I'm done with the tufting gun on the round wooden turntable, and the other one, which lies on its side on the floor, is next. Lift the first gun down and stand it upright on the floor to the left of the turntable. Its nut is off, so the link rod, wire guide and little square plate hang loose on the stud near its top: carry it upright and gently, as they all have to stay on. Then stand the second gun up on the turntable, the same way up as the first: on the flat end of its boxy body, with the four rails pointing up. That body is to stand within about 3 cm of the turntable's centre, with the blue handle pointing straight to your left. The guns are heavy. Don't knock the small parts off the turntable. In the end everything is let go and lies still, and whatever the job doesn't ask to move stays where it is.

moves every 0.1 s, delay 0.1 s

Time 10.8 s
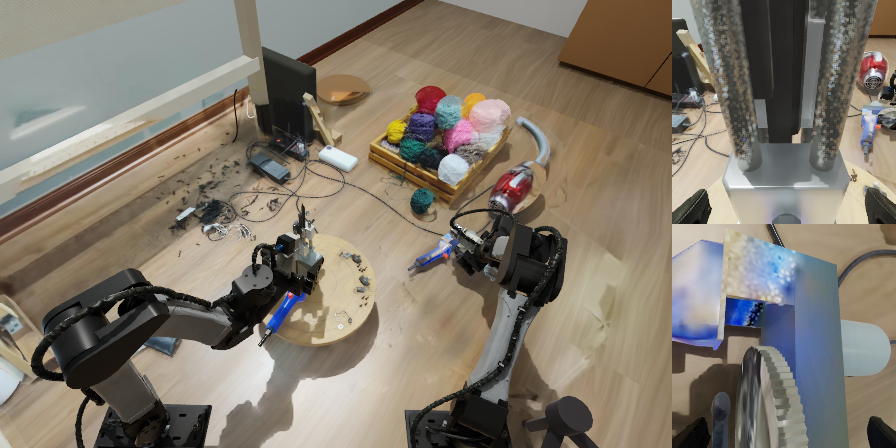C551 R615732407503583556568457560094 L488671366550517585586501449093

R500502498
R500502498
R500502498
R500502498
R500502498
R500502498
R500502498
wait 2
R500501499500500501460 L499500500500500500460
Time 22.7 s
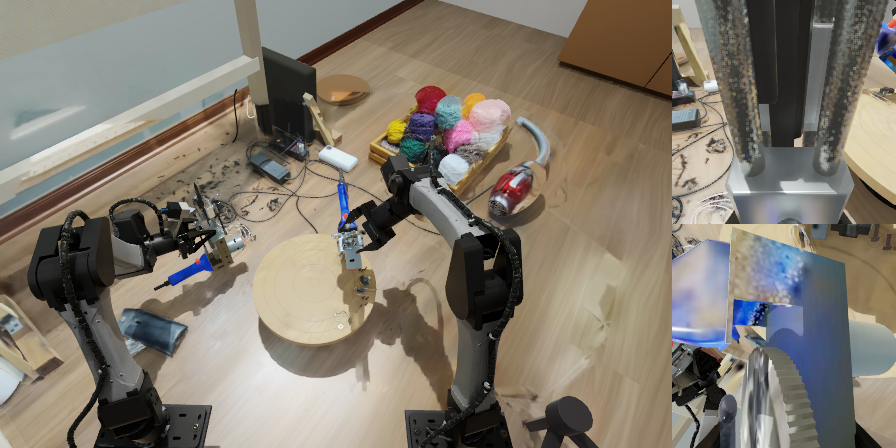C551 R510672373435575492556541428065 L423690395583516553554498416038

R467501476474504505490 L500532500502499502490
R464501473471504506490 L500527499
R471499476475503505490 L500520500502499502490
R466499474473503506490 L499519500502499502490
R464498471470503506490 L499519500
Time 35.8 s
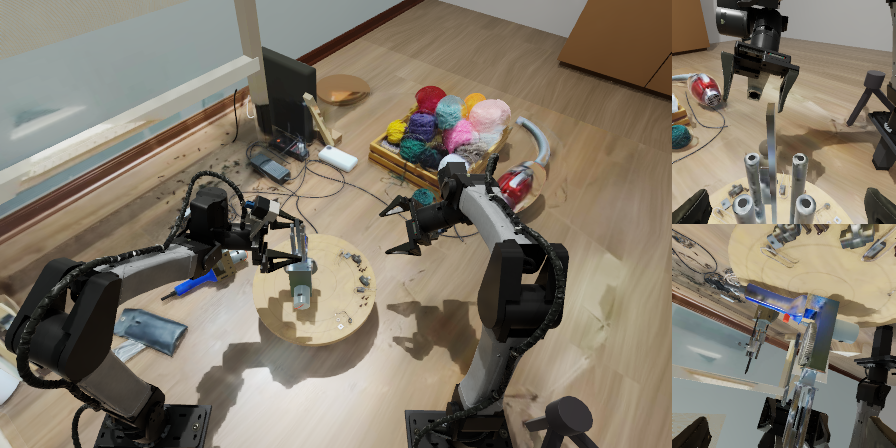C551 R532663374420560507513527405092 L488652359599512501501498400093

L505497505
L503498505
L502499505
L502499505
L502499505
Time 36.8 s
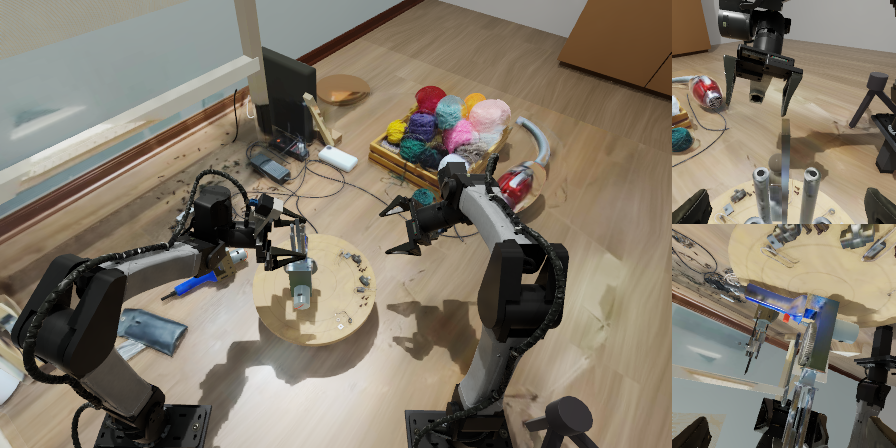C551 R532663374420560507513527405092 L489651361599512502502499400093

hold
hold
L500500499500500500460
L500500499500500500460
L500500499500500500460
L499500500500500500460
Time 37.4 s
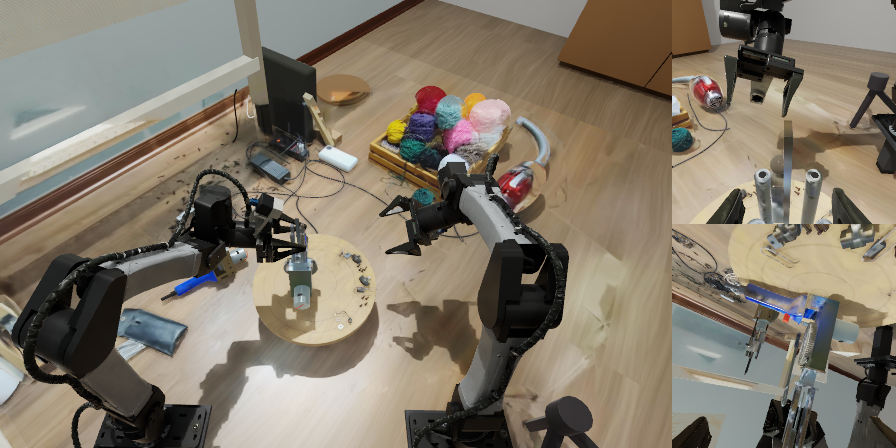C551 R532663374420560507513527405092 L489651360599512502502499400045

L499500500500500500460
L499500500500500500471
L499500500500500500471
L499500500500500500471
L500494500501500500490
L500487500503500499490
L500479501504500499490
L500471501505500498490
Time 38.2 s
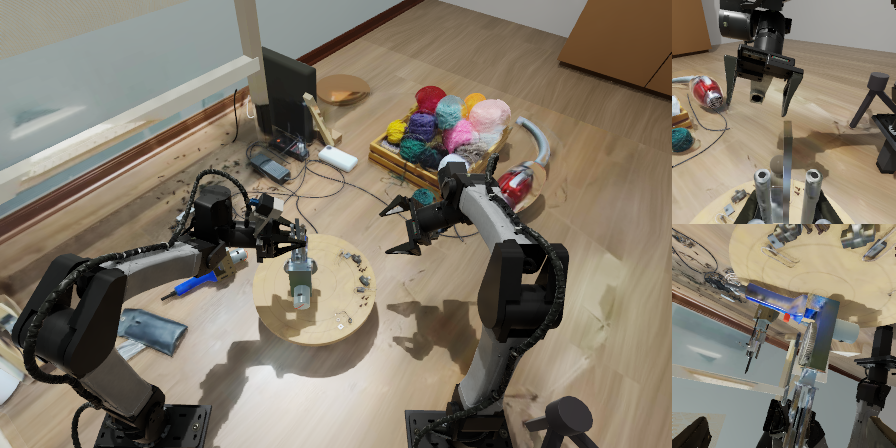C551 R532663374420560507513528405092 L489651361599512502502499400031

L500463502507500498490
L500455500508501496490
L500450499509499495490
L500446497511498494490
L501444497512494493490
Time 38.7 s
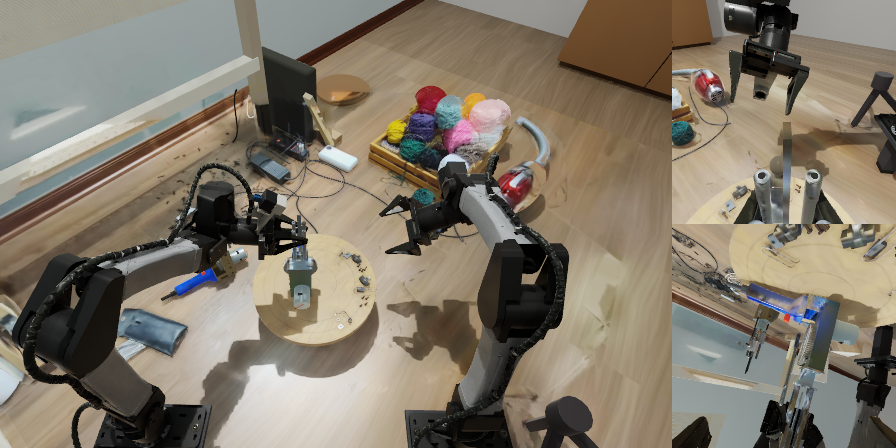C551 R532663374420560507513528405092 L490651362599515504505496400031

L500443499513489492490
L500441499514484490490
L499439499516481489490
L499437501517478487490
L499436504517476486490
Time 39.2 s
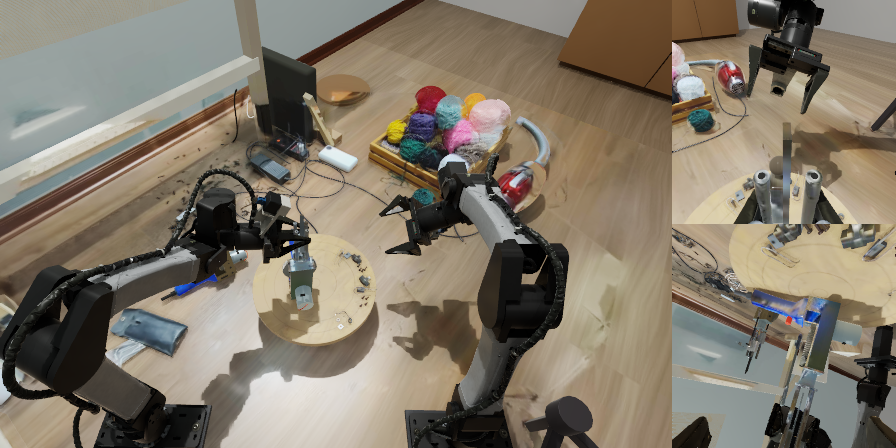C551 R532663374420560507513528405092 L491651362596519522523496403031

L499435506517475486490
L498434507517475485490
L497434508517474485490
L495434509518473484490
L494435510517472484490
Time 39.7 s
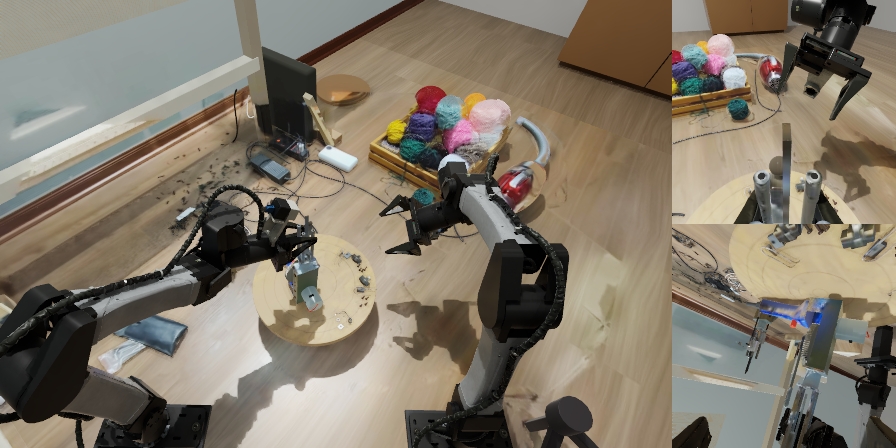C551 R532663374420560507513528405092 L493651363586521547548497413031

L493435511517472484490
L491436512516471483490
L490436512516470483490
L488437513515469482490
L488439513515469483490
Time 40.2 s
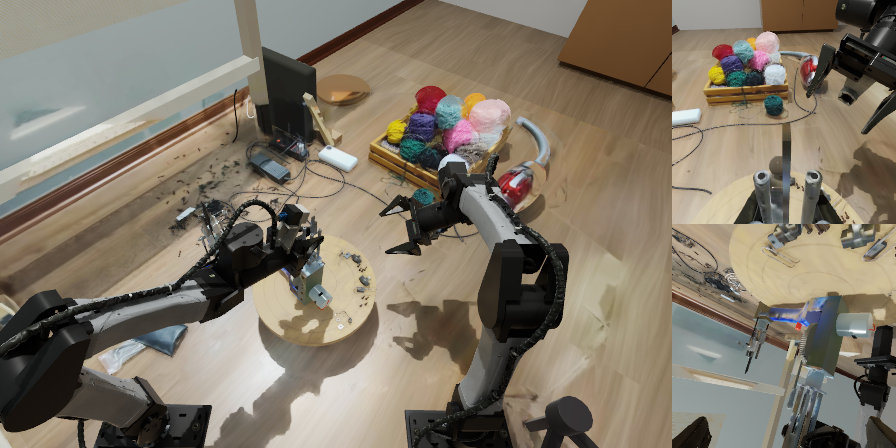C551 R532663374420560507513528405092 L495651364569522569571499430031

L489442514515470484490
L490444515515470484490
L491447517514469485490
L491450518513468486490
L490453517512468487490
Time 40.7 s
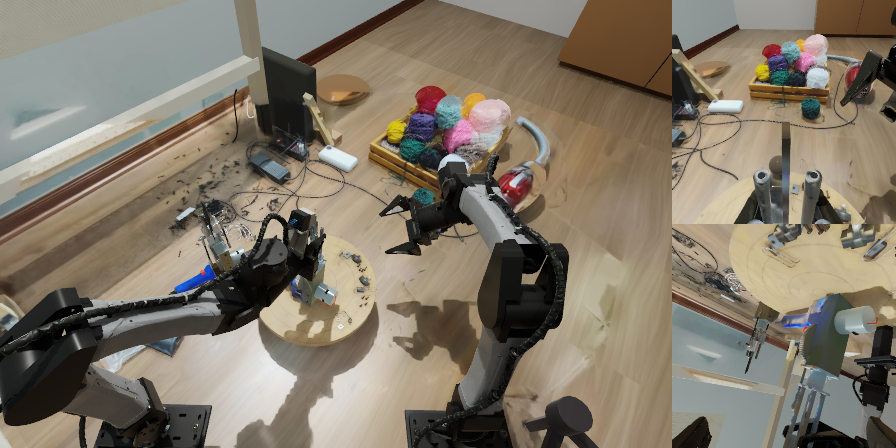C551 R532663374420560507513528405092 L496651365546520586588502453031

L489456516511469488490
L487456513511475488490
L487459512510477489490
L487461511509477490490
L489462511509477491490
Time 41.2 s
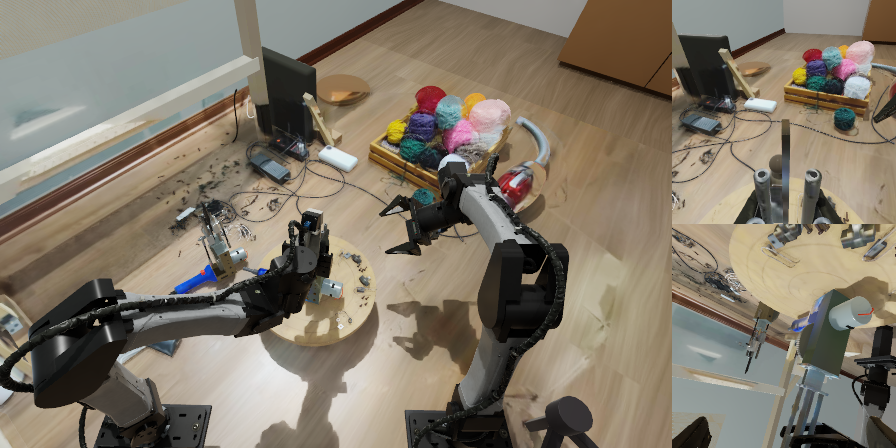C551 R532663374420560507513528405092 L496651366525518595597503474031

L489464509508478492490
L487464508508481492490
L487465507508484492490
L487465506508487492490
L488465506508489492490
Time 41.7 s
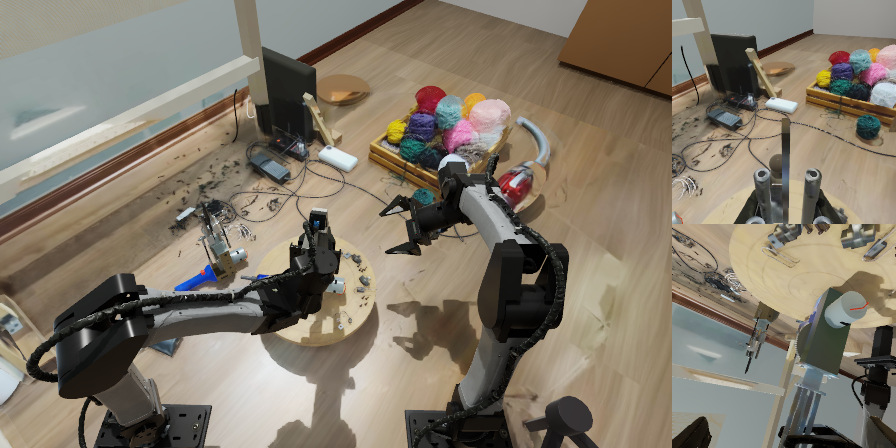C551 R532663374420560507513528405092 L497651367512517598599503487031

L489465506508491493490
L489465506508491493490
L490465506508492493490
L490465505508492493490
L491466505508493493490
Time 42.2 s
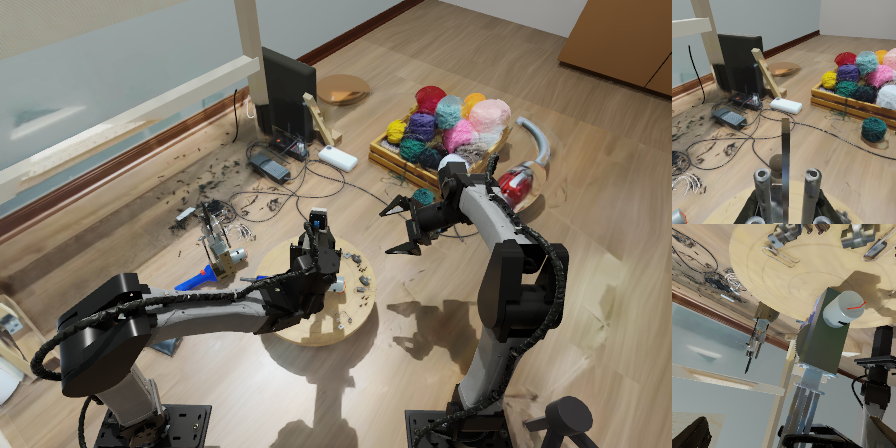C551 R532663374420560507513528405092 L496651368509517598599504490031

L492467504507494492490
L495468503507496491490
L500472501506499490490
L503477499505501490490
L504481498504503491490
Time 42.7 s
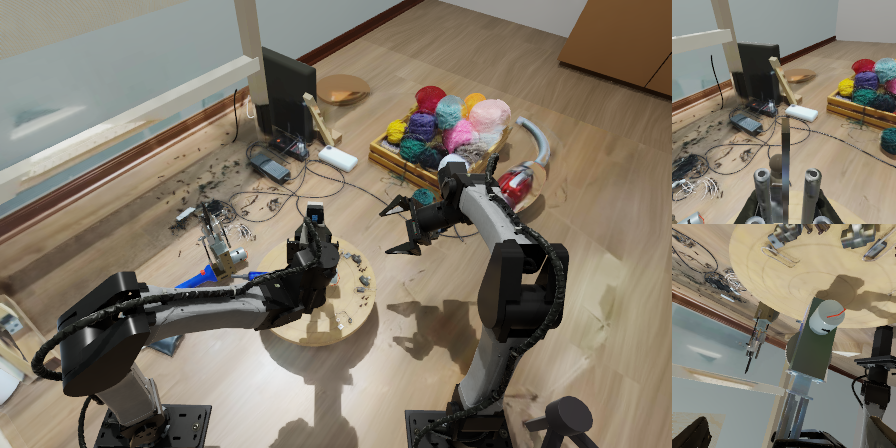C551 R532663374420560507513528405092 L493647370501513599600506498031

L504484498503503492490
L504486497502503493490
L503488497502503494490
L503489498502502494490
L503491499502502495490
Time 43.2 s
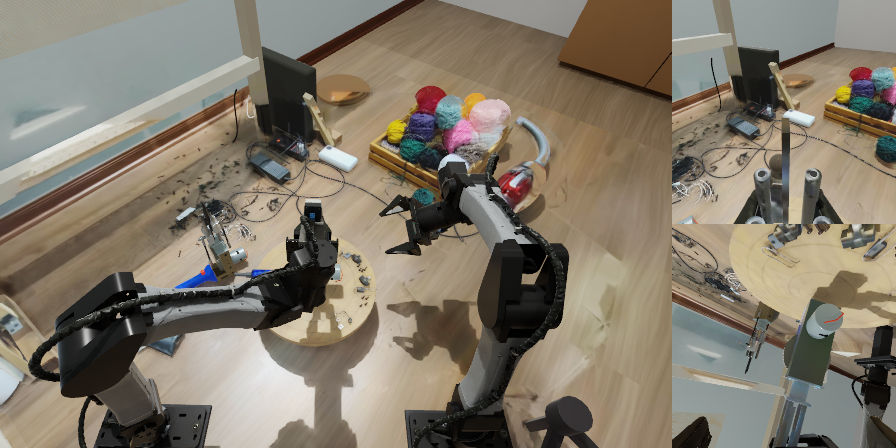C551 R532663374420560507513528405092 L493644369502511599600502498031

L503495500501502496490
L503498500501502497490
L503498500
L502498500
L500497500
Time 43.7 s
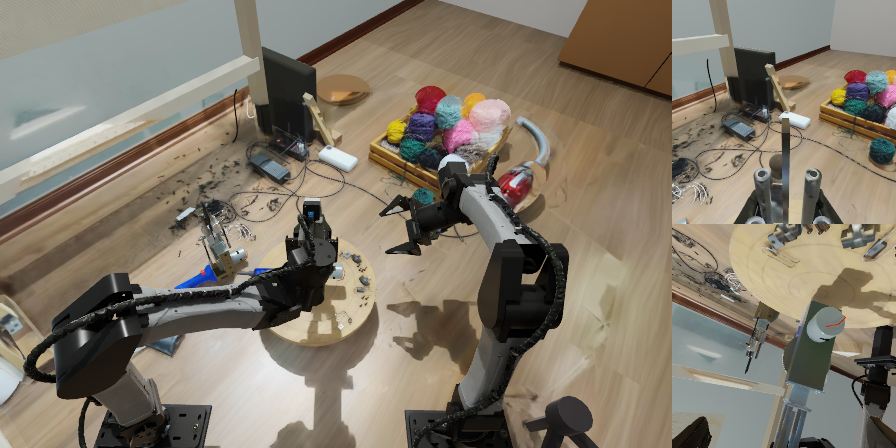C551 R532663374420560507513528405092 L493643369504511599600500496031

L500497500
L500497500
L500497500
L500497500
L500497500
L500497500
L500497500
L500502500
L500506500500499499490
L499511500
L499515500500499500490
L499519500
L499519500
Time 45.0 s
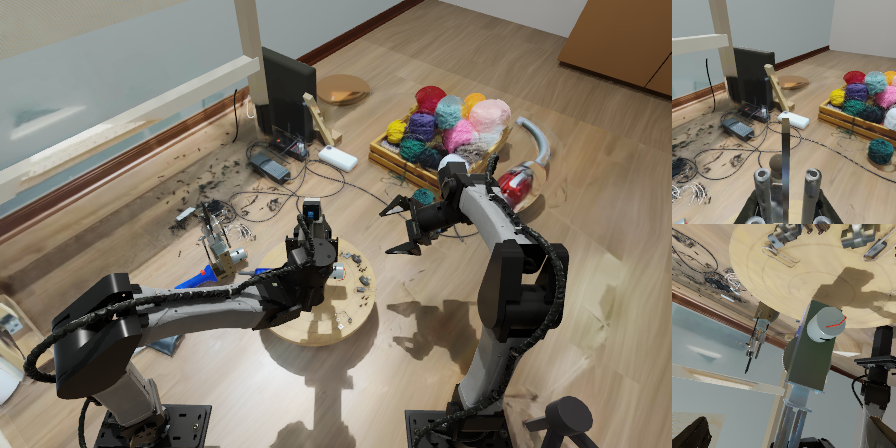C551 R532663374420560507513528405092 L493643369504511599600499496031

L499521500499499502490
L500523500
L500524501
L500526501
L501528501
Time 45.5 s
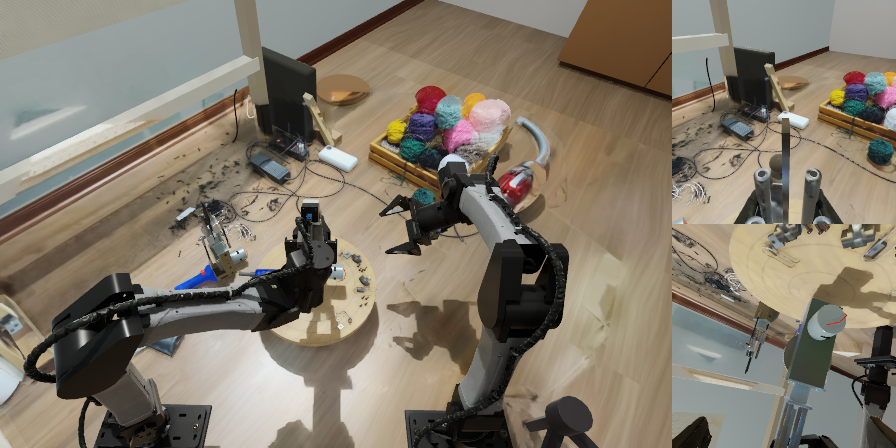C551 R532663374420560507513528405092 L493644369504511599600499496031

L501528501
L501527501499499503490
L501526501499499503490
L502525501499499503490
L502524502498500503490
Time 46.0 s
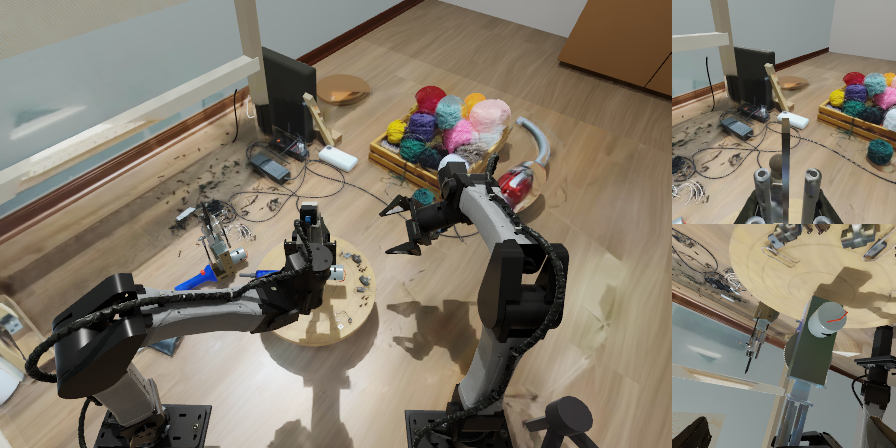C551 R532663374420560507513528405092 L493645369504510599600498496031

L502524502498499504490
L502524502498499504490
L501522501498500503490
L499515500
L499503500
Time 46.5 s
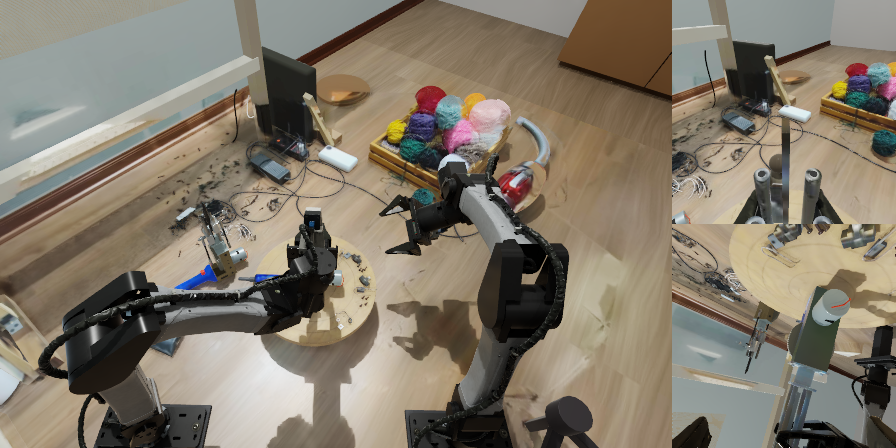C551 R532663374420560507513528405092 L493651369504512599600501496031

hold
hold
hold
hold
hold
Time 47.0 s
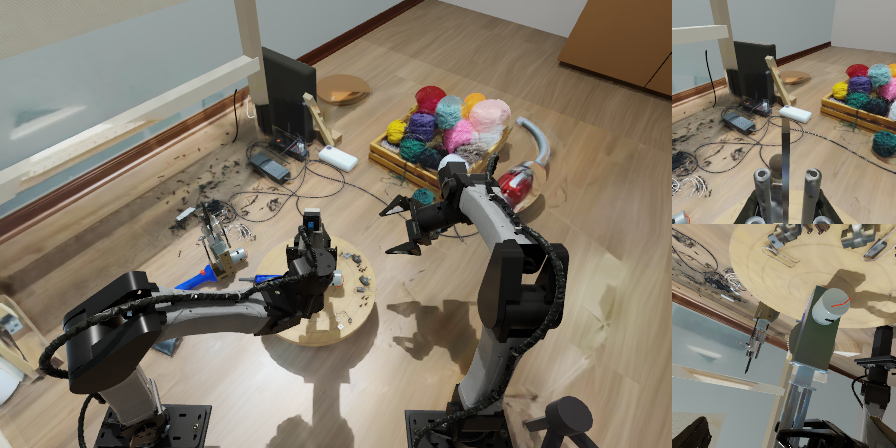C551 R532663374420560507513528405092 L493651369504512599600501496031

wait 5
L501507500499500502490
L501512499498501504490
L500520499496501507490
L500528498494501511490
L500527498494501511540
L500527498494501511540
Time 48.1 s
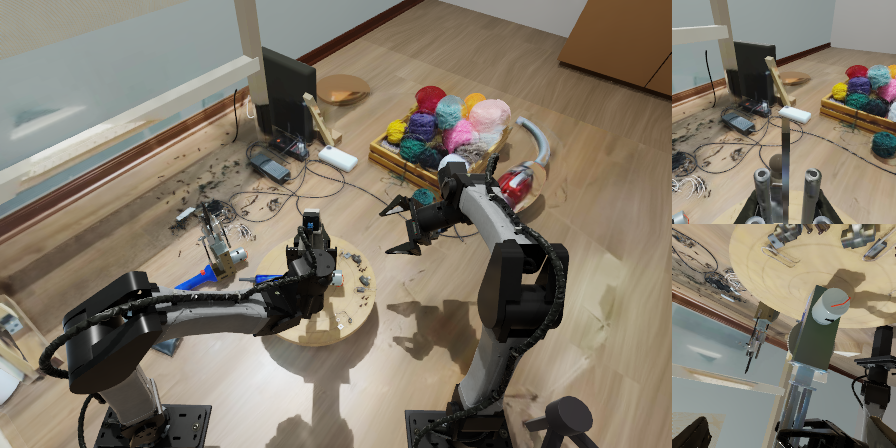C551 R532663374420560507513528405092 L493650369504511599600500496036

L500528496494501511540
L498536494491501516526
L498539489490503518521
L497539484489504519510
L495536474490506519500
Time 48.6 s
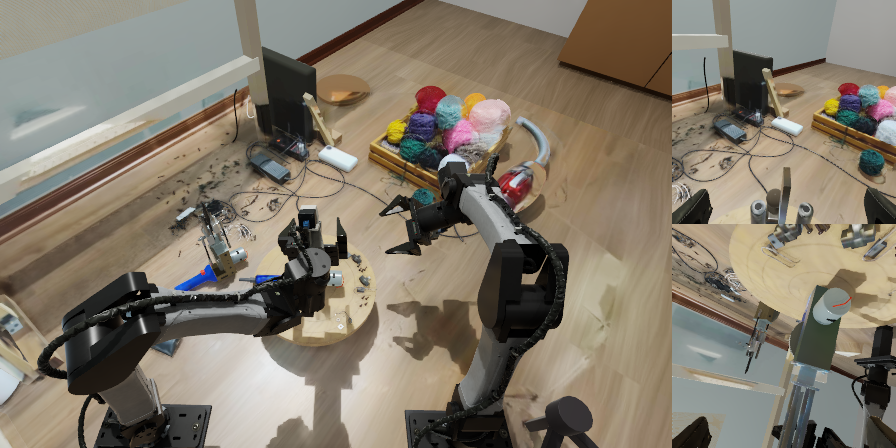C551 R532663374420560507513528405092 L494644368506505600599490495093

L493536466490508520500
L490536461490511520500
L489535463491512520500
L489537467491511521500
L495545479491509523500
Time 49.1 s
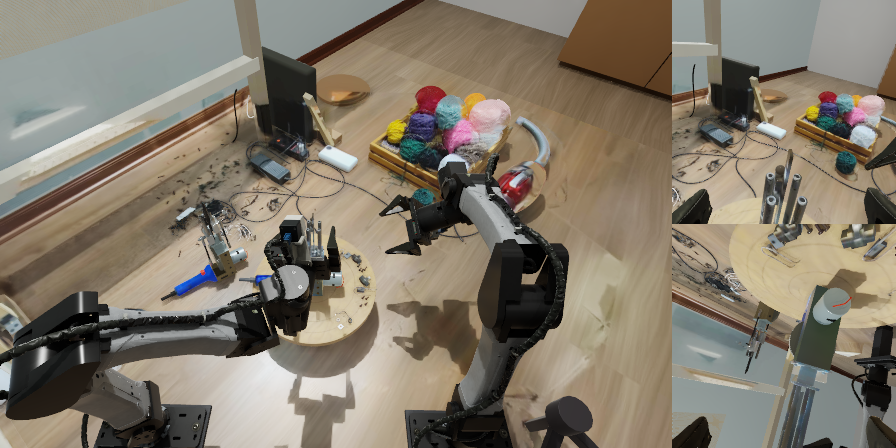C551 R532663374420560507513528405092 L490636355516500599597483485093

L499549483491509525500
L500553485490509526500
L499552484490510526500
L499549485491510525500
L501553488491509526500
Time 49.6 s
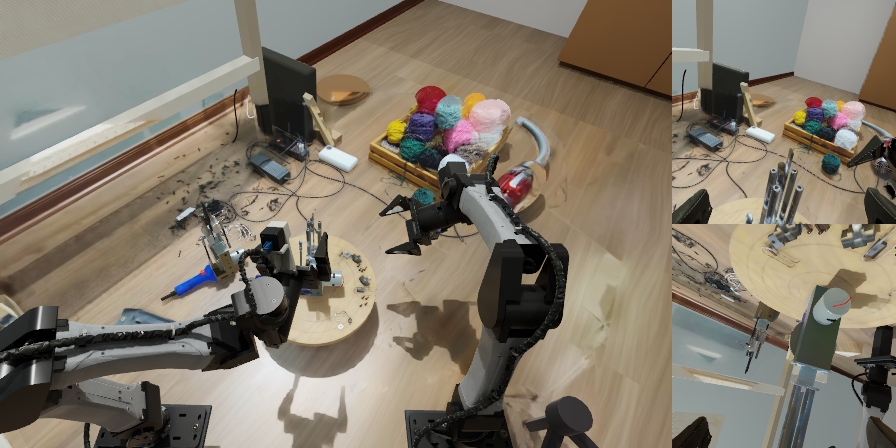C551 R532663374420560507513528405092 L487631349522497598595480478093

L504559491490507528500
L506559491490507528500
L505558491490507527500
L503556490490508527500
L503557491490507528500
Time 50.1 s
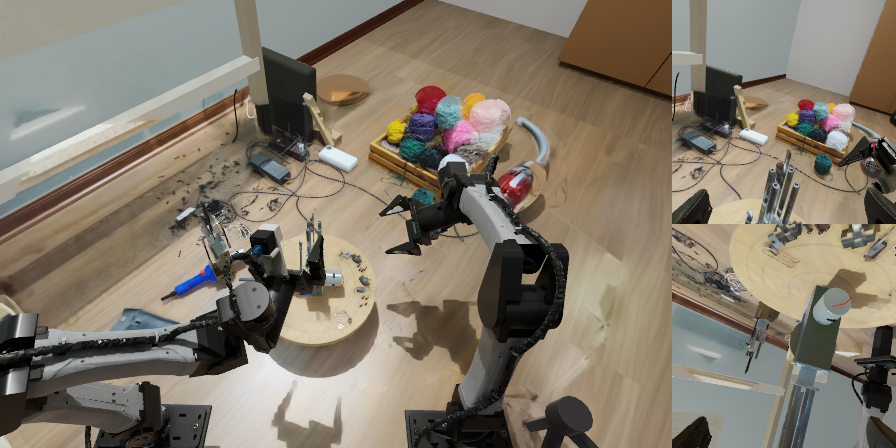C551 R532663374420560507513528405092 L486629346526495597594479474093

L505560493490506529500
L507564495490506530500
L508566497490505530500
L508565497490505530500
L508562497490504529500
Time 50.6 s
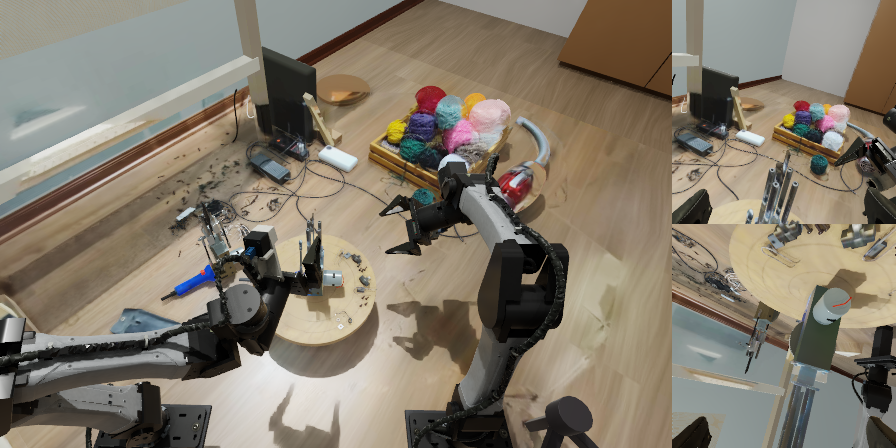C551 R532663374420560507513528405092 L485629345527495596594479472093

L508562497490504528500
L507558498490504527500
L505550499491503524500
L502538499493502520500
L499529500494500516500
